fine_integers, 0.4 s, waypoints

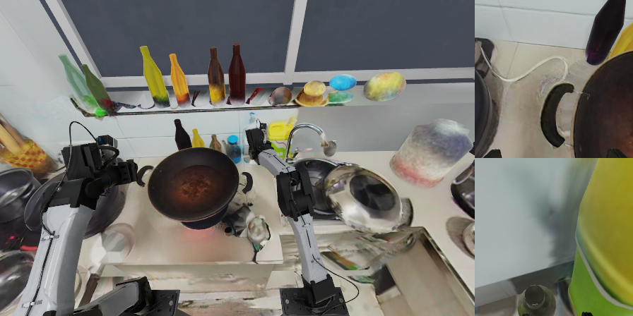R 639 -166 130, 81 -28 -51, -31 -95 4, 34. L 324 335 326, 80 12 -59, 16 -99 1, 70. Camera -104 -49 812, 69 1 -72, -1 -100 -3
63898,-16596,12954,25508,-3721,14404,3376,32378,33520,32601,-27369,-2252,-13882,7029

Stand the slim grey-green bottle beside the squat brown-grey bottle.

46926,-16605,17064,28269,1680,13789,7076,32360,33529,32582,-27364,-2254,-13876,7046
